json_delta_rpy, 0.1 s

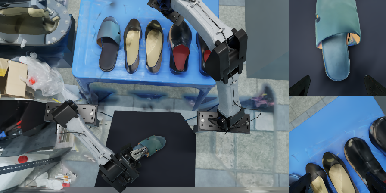R 389 -60 657, 36 -15 -92, -54 -84 -7, 92. L -171 59 92, 17 -29 -94, -85 -52 1, 91. Camera -104 4 1455, 20 1 -98, 6 -100 0

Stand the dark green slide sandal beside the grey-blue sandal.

{"left": {"position": {"x": -0.2, "y": -0.6, "z": 0.3}, "rotation": {"roll": 0.1, "pitch": 0.2, "yaw": 0.0}, "grip": 1.00}}
